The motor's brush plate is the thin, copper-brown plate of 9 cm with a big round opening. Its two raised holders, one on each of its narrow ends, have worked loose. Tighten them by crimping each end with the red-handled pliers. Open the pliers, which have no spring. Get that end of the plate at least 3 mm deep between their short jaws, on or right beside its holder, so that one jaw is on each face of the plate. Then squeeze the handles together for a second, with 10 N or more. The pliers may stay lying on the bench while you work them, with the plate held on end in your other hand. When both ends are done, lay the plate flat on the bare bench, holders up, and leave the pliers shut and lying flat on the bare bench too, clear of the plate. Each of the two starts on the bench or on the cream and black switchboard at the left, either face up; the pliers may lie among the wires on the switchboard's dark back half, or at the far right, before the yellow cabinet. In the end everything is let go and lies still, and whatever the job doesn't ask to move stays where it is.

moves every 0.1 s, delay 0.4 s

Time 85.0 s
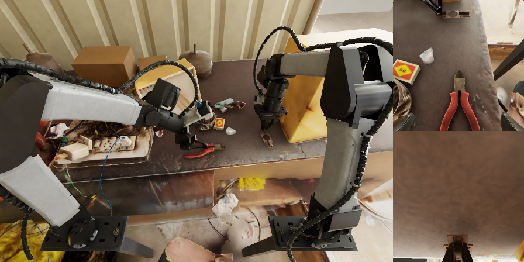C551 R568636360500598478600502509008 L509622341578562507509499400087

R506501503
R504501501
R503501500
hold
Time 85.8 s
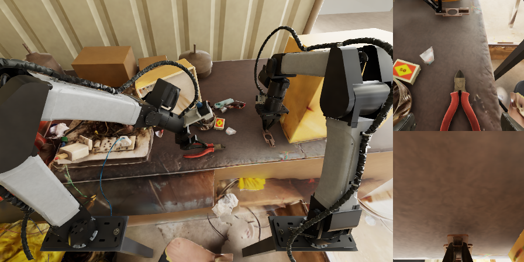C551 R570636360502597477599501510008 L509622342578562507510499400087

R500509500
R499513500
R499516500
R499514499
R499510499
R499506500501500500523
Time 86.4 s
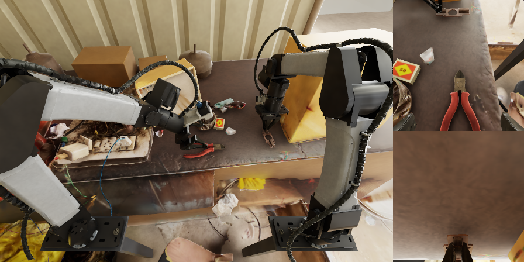C551 R570637360502597477599501510008 L509622342578562507510499400087

R499505499501500500523
R500504499500500500518
R499503499
hold
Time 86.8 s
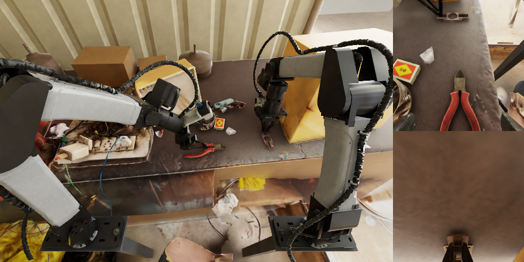C551 R570640361502597477599501510010 L509622342578562507510499400087

hold
R499494499
R500487499
R500481499
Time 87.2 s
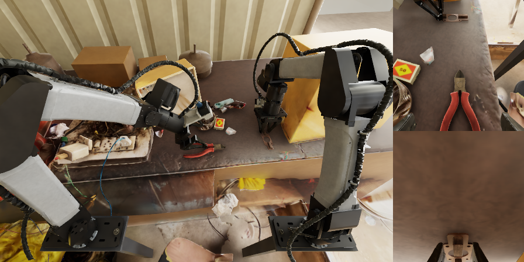C551 R570641360502597477599501510030 L509622342578562507510499400087

R500474500
R499465502
R499458501
R500451500
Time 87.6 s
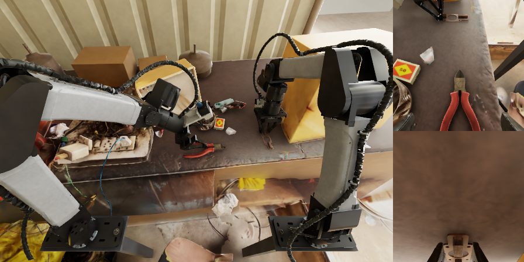C551 R570641360502597477599501510030 L509622342578562507510499400087

R500446498
R500455497
R500466495
R500478493
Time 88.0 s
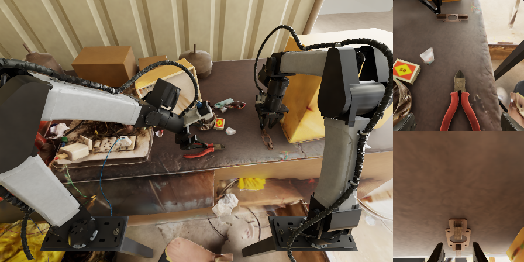C551 R570635361502597476599501510030 L509622342578562507510499400087

R500483495
R500484498
R500484499
R499485500503500500500
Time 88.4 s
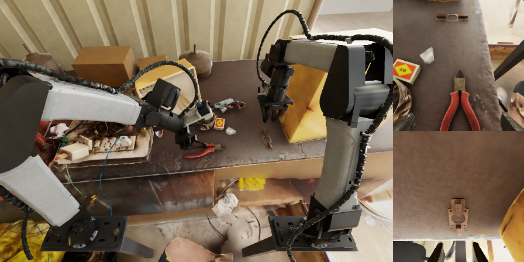C551 R570627361502597476599501510030 L509622342578562507510499400087

R499489501
R499494502
hold
hold
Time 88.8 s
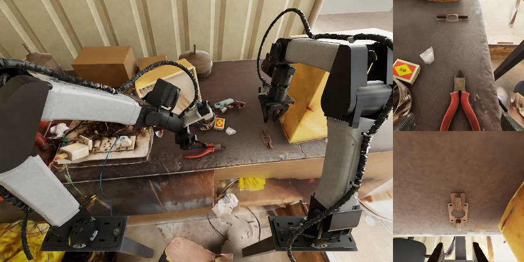C551 R570625360502597475599501510030 L509622342578562507510499400087

R500502500
R500502500
R500502500
R500502500
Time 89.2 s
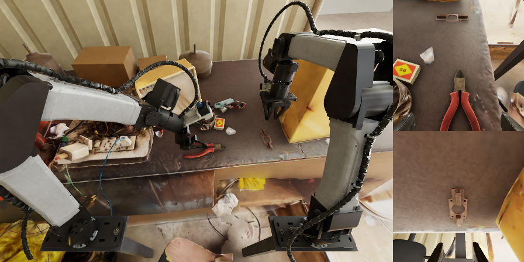C551 R570622360502597477599501510030 L509622342578562507510499400087

R500502500
R500502500
R500502500
R500502500
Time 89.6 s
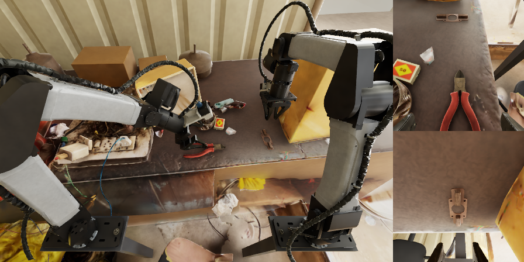C551 R570622360502597477599500510030 L509622342578562507510499400087

R500502500
R500502500
R500502500
R500502500
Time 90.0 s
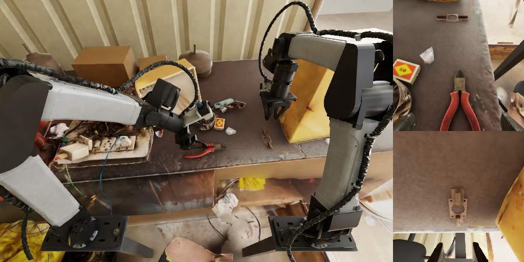C551 R570622360502597477599500510030 L509622342578562507510499400087

R500502500
R500502500
R500502500
hold
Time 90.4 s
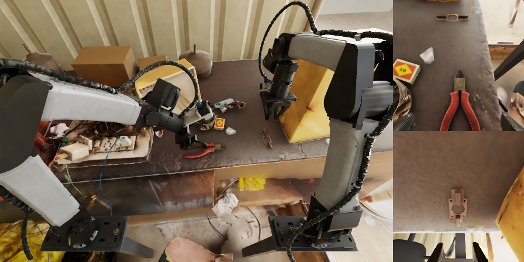C551 R570622360502597477599500510030 L509622342578562507510499400087

done
